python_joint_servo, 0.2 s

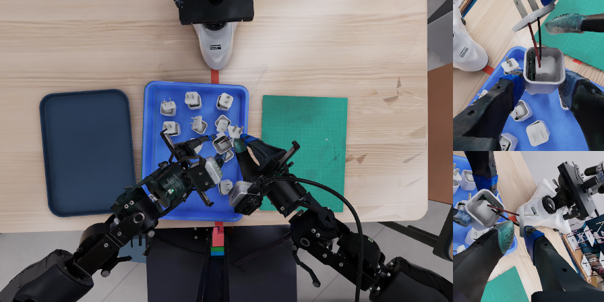R joints 14 50 -60 104 -4 -13 -9, 302 -50 192, 76 55 -35, 62 -42 66, 12. L joints -20 -39 58 97 -19 -9 16, 295 -6 160, 52 -68 -52, -85 -46 -26, 31. Camera 298 -14 724, -3 -2 -100, -4 -100 2
right.servo_j([0.253, 0.877, -1.051, 1.817, -0.066, -0.225, -0.162])
right.gripper.move(0.012)
left.servo_j([-0.350, -0.683, 1.012, 1.697, -0.333, -0.151, 0.284])
left.gripper.move(0.031)

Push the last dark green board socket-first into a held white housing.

right.servo_j([0.193, 0.979, -1.044, 1.908, -0.051, -0.273, -0.144])
right.gripper.move(0.011)
left.servo_j([-0.284, -0.729, 1.011, 1.683, -0.344, -0.129, 0.209])
left.gripper.move(0.000)
